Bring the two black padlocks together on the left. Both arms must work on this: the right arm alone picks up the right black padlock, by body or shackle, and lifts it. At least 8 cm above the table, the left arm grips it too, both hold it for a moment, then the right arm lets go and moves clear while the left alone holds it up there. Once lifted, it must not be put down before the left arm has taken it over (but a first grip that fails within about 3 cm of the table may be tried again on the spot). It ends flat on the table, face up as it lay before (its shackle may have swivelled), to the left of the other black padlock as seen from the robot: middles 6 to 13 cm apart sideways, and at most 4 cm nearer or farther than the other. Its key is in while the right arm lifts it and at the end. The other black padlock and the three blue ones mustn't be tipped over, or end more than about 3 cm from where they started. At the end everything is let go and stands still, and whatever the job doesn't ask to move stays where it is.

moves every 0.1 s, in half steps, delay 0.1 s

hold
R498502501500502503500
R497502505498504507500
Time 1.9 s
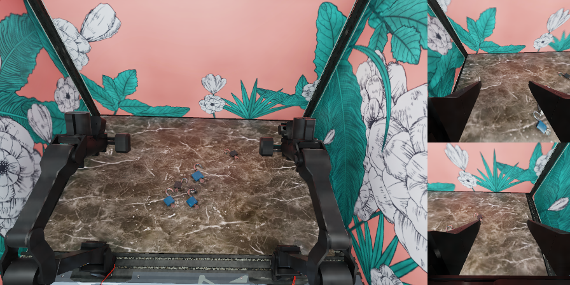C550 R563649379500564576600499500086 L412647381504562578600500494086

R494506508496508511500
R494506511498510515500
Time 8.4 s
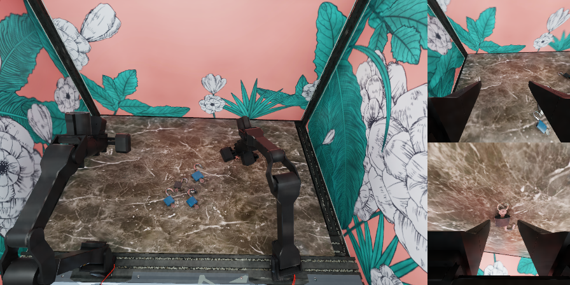C550 R530711411483592534410499456050 L412647381504562578600500494086

R501508504
R500508506
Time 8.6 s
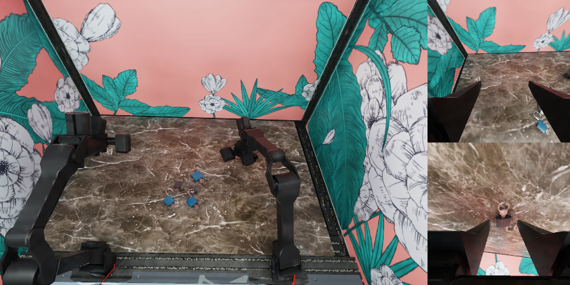C550 R530711412484592535409500458050 L412647381504562578600500494086

R498510504
R498508504
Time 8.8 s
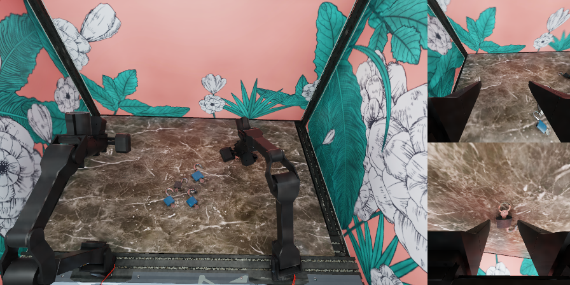C550 R530712412484593534409500458050 L412647381504562578600500494086

R497504503
R500506503
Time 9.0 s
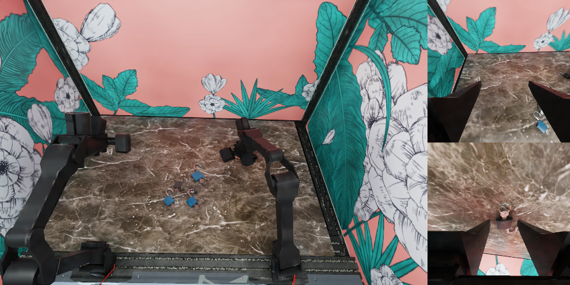C550 R530713412484593534409500458050 L412647381504562578600500494086

R497506503
R500508503
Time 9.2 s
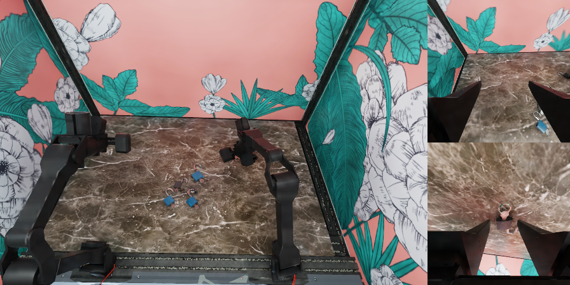C550 R530713413484593534409500458050 L412647381504562578600500494086

R498510504
R498508504
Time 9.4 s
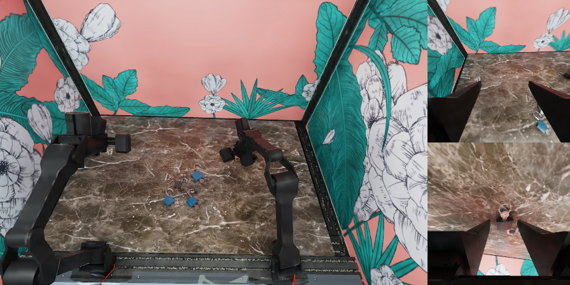C550 R530714413484593535409500458050 L412647381504562578600500494086

R498506504
R500506503
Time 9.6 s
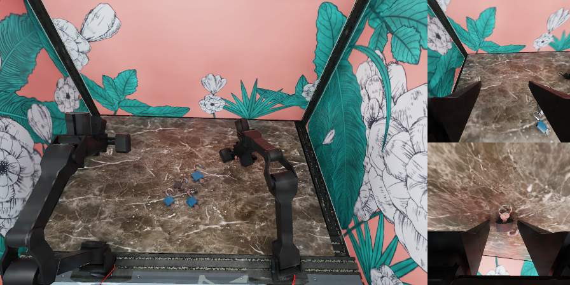C550 R530715413484593534409500458050 L412647381504562578600500494086

R500506503
R500506503
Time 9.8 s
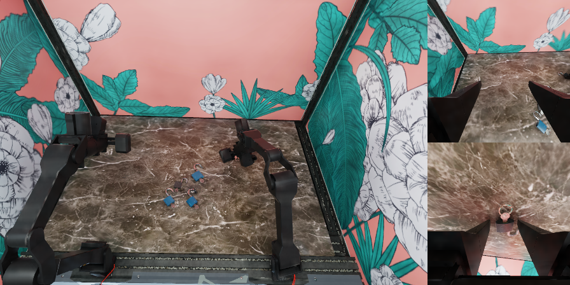C550 R530715414484592535409500458050 L412647381504562578600500494086

R497508503
R500500500
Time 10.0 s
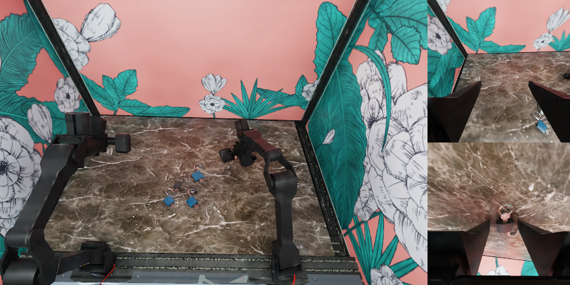C550 R530715414484592535409500458050 L412647381504562578600500494086

R500500500
hold
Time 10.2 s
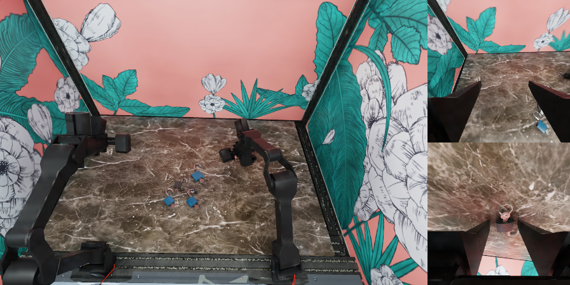C550 R530715414484592535409500458050 L412647381504562578600500494086

hold
R500500500500500500460
R500498500500500500460
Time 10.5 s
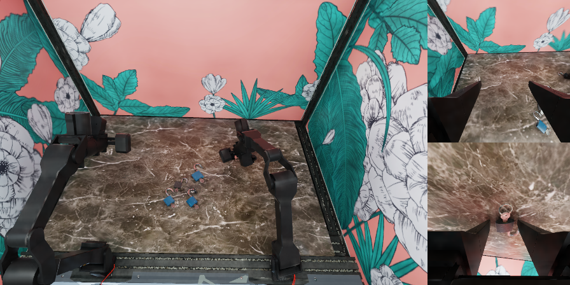C550 R529715414484592535409500458035 L412647381504562578600500494086

R500500500500500500465
R501500502500500500472
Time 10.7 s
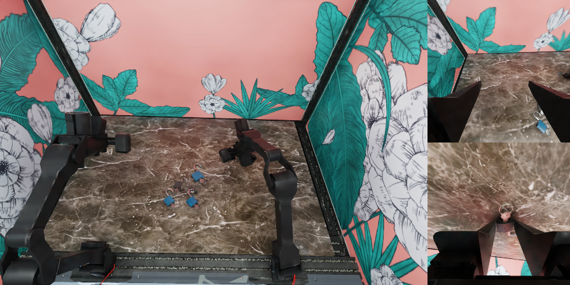C550 R529715414484592535409500458029 L412647381504562578600500494086

R501500502500500500472
R500498500500500500472
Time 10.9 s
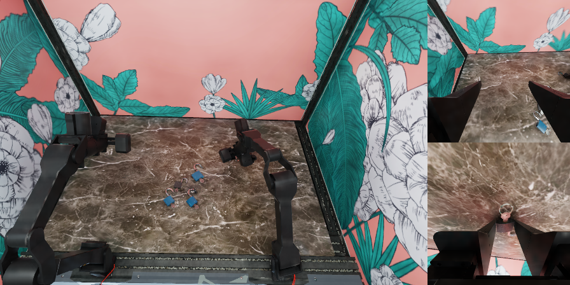C550 R529715414484592535409500458029 L412647381504562578600500494086

R495478497
R495460497
R488456492504484499490
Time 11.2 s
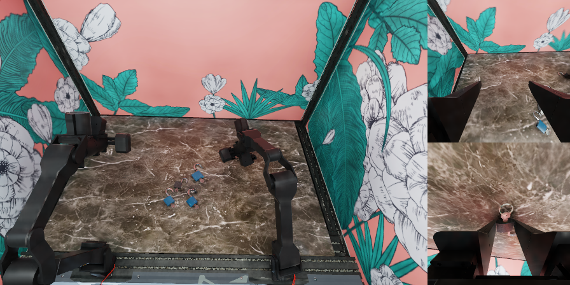C550 R529712413484593534409500458029 L412647381504562578600500494086

R482462489509470498490
R478470487510462496490
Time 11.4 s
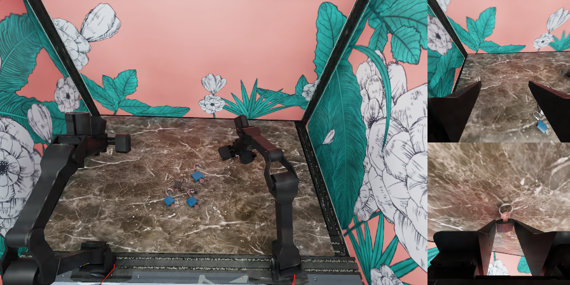C550 R528708412482592535414502450029 L412647381504562578600500494086

R474472486509462495490
R473474484509464495490
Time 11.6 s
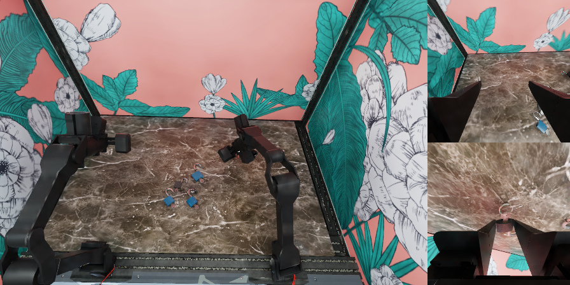C550 R525706411478591535421505439029 L412647381504562578600500494086

R476474484510464496490
R474474483510464496490
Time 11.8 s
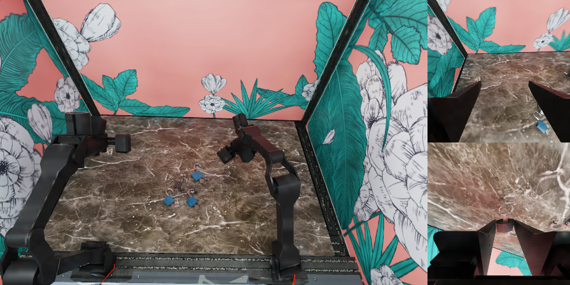C550 R522703409475590535429508430029 L412647381504562578600500494086

R474474483510464496490
R473474484510464496490
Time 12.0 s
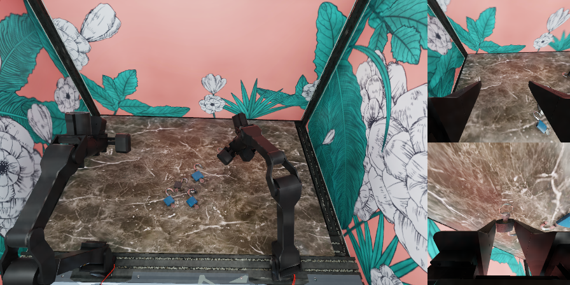C550 R520701408472589535439511422029 L412647381504562578600500494086

R474476483507464496490
R471474482509462495490
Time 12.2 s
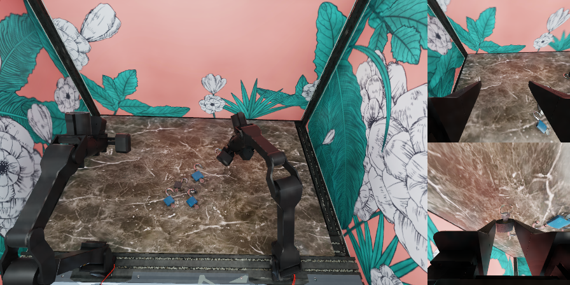C550 R517699406469589533449514415029 L412647381504562578600500494086

R474474483510464496490
R473474481510464496490
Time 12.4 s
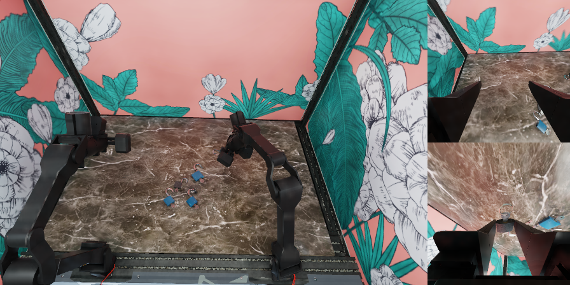C550 R515696405466588532461518410029 L412647381504562578600500494086

R473474481509464495490
R474476483509464495490
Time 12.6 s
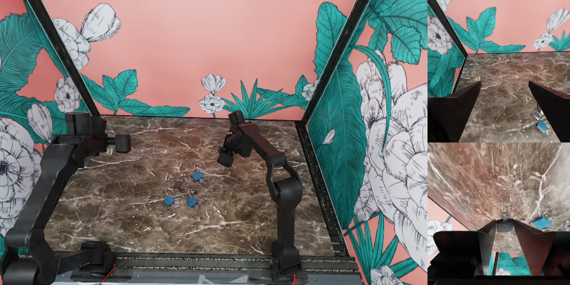C550 R512694403463588530472521406029 L412647381504562578600500494086

R473474484510464496490
R474476483509464498490
